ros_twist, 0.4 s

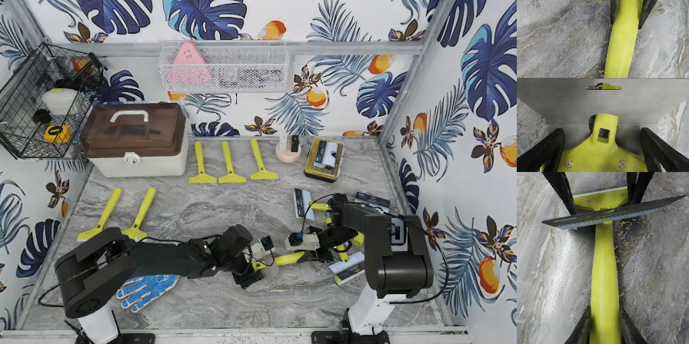R 234 -192 25, -11 65 -75, 99 17 0, 27. L 212 -61 17, 22 -56 -80, -92 -38 2, 77. Camera -128 -61 883, 62 -1 -78, -1 -100 0

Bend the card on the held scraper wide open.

right_twist: {linear: {x: -0.007, y: 0.044, z: 0.001}, angular: {x: 0.01, y: 0.01, z: 0.01}}
right_gripper: {position: 0.000}
left_twist: {linear: {x: 0.000, y: -0.006, z: 0.004}, angular: {x: -0.14, y: -0.04, z: -0.12}}
left_gripper: {position: 0.078}
